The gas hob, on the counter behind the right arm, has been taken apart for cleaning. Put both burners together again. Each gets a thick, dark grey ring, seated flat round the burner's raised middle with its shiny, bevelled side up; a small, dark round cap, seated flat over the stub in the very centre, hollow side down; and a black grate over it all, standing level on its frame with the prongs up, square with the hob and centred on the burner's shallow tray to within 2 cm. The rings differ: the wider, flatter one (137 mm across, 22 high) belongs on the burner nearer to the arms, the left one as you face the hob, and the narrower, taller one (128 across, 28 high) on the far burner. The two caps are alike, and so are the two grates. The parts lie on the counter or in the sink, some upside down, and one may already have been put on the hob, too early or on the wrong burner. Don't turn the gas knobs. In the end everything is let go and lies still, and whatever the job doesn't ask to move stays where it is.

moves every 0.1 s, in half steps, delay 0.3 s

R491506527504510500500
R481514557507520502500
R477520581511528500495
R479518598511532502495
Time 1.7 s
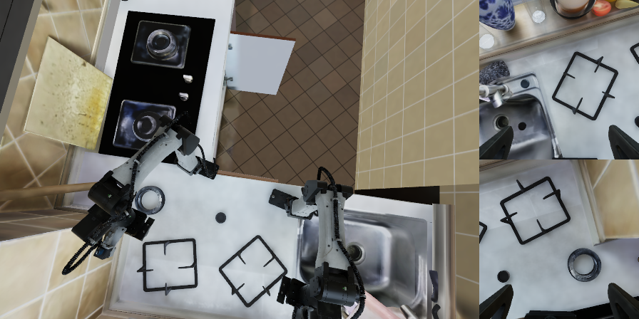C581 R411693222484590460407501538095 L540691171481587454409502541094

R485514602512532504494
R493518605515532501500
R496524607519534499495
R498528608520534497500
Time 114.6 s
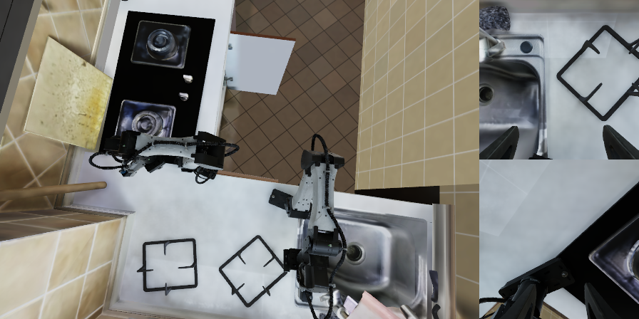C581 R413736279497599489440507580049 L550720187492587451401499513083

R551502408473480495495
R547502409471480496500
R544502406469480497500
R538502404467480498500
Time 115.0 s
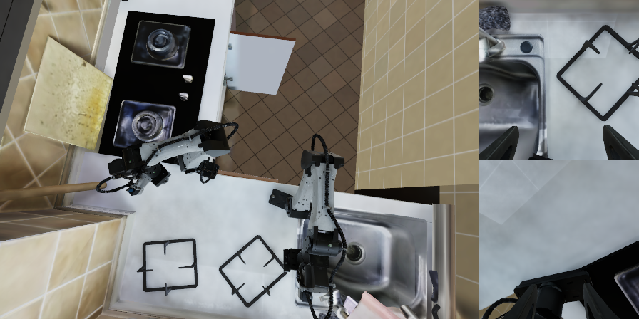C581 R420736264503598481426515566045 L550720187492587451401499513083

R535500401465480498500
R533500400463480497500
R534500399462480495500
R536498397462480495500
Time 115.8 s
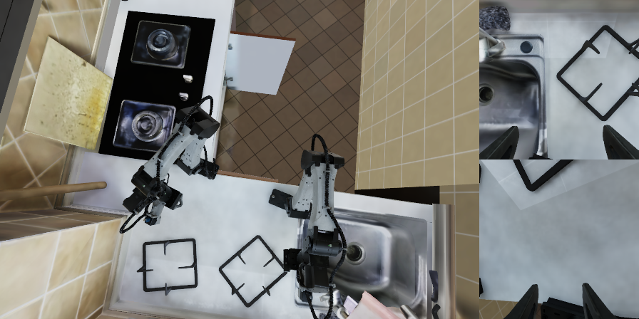C581 R435738238520592467412532535044 L550720187492587451401499513083

R544488396457474495500
R546486395457474495500
R548484396456474496500
R551480397456474496500
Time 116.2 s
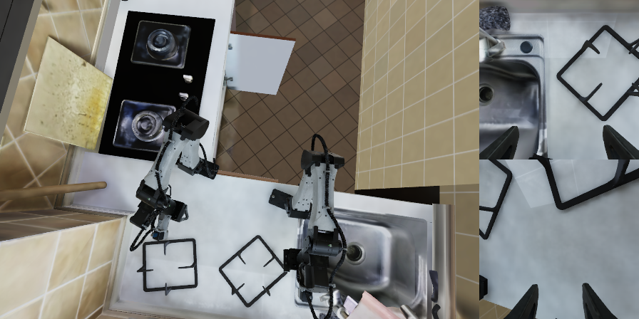C581 R441739224529588461409538518044 L550720187492587451401499513083

R551476397454474496500
R553472397454474496500
R553468397452474497500
R554462394451474500500
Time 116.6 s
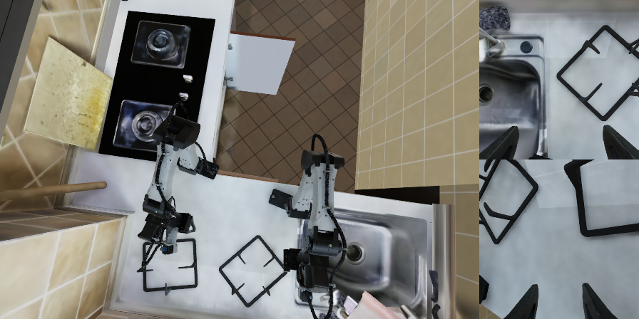C581 R449740211536582456409541501044 L550720187492587451401499513083

R552452390447472501500
R553444386445472502500
R554440383441472503500
R555440385442472505500
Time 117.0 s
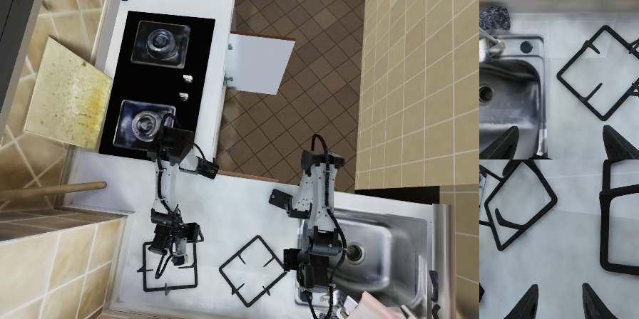C581 R457744201543578454410541485044 L550720187492587451401499513083

R556440389441472508500
R555440387442472509500
R556438389440474510500
R556440389440474512500
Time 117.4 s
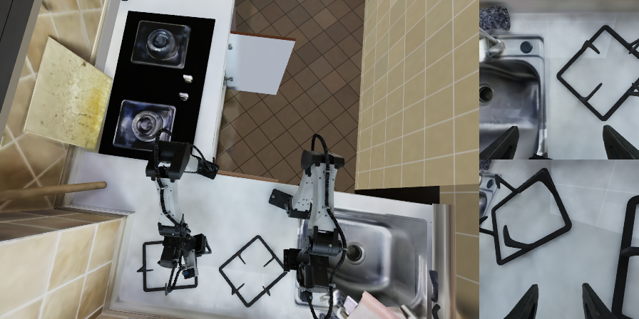C581 R465744188548573450412537469044 L550720187492587451401499513083

R551442397440478512500
R546444401443482513500
R541448405444486515500
R539450406446488514500
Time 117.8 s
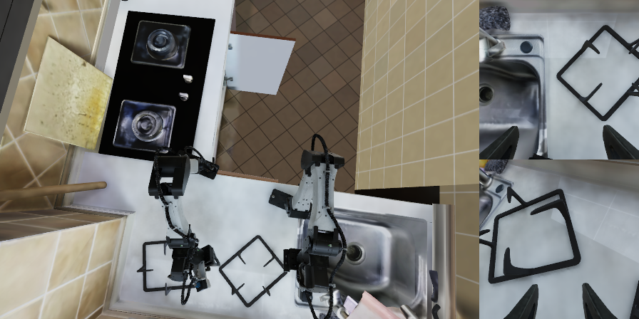C581 R474744175552567447416528453044 L550720187492587451401499513083

R525446426452492510500
R522452434454492509500
R519454437456494508500
R523458436458494507500
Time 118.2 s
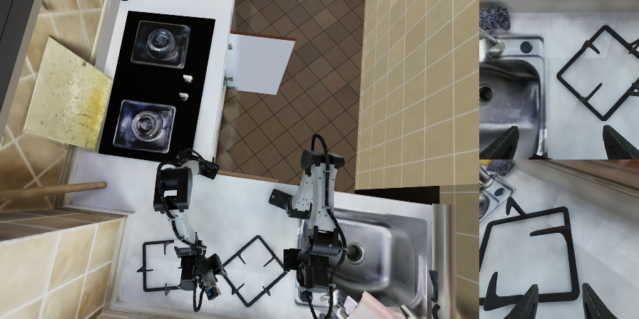C581 R481745166553563443419517443044 L550720187492587451401499513083

R519454448462496506500
R512454459465496505500
R507452463467498502500
R506460466470498501500
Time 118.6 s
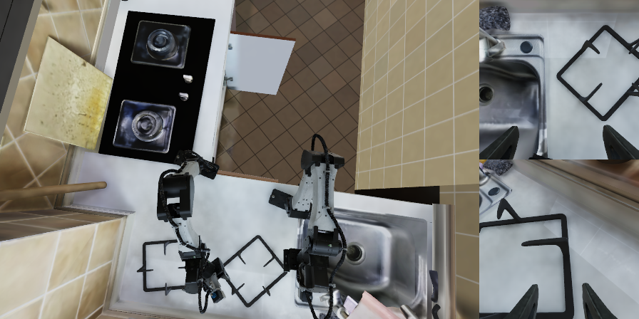C581 R484748161553561441421510440044 L550720187492587451401499513083

R506466470472498500500
R507468474475498501500
R505468474475500501500
R506470476475500501500
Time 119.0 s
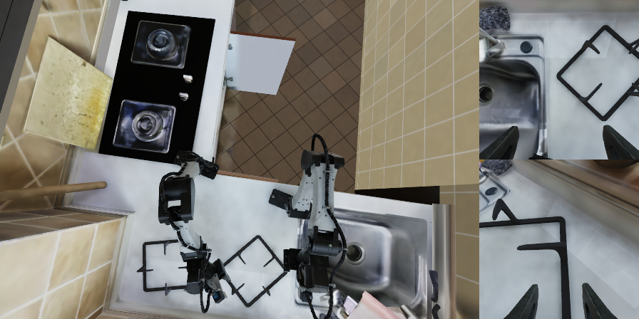C581 R484749160553559439421507439044 L550720187492587451401499513083

R505468479475500501500
R506466483477498500500
R507466485478498500500
R506466487478498500500
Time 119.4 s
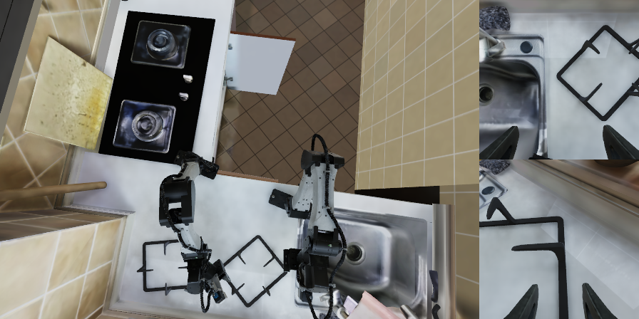C581 R484750159552558438421506439044 L550720187492587451401499513083

R506466487478498500500
R506466487481498501500
R507470489483498500500
R505472492485498499500
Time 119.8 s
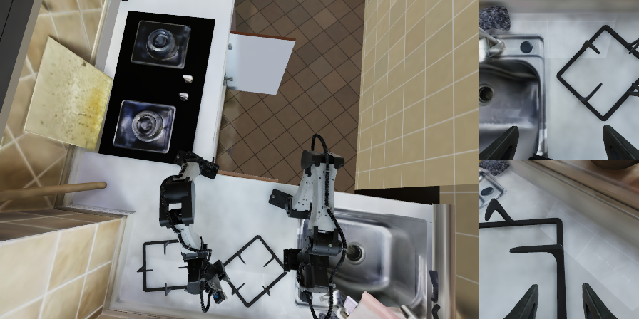C581 R484750158552557437421505439044 L550720187492587451401499513083

R503474492487500501500
R500478494491500499500
R500480496494500500500
R499482496
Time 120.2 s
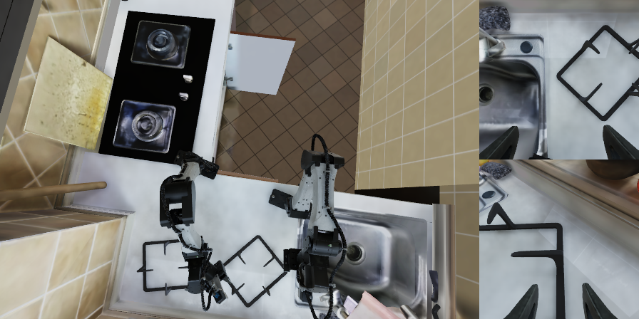C581 R485749157553554435422502438044 L550720187492587451401499513083

R499486498
R499486498
R499488498
R500490500
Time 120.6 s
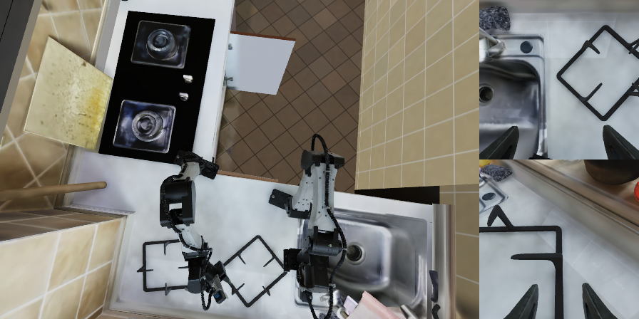C581 R485748157553553434422500438044 L550720187492587451401499513083

R500496500
hold
hold
hold
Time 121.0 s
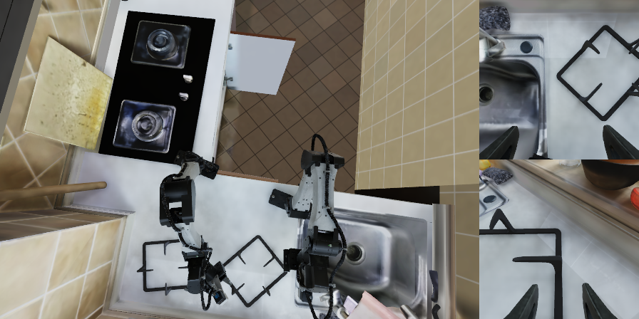C581 R485747157553552433422500438044 L550720187492587451401499513083

R506524500
R512546498
R510566498
R506590500
R503602501508502499500
R504596499508502499500
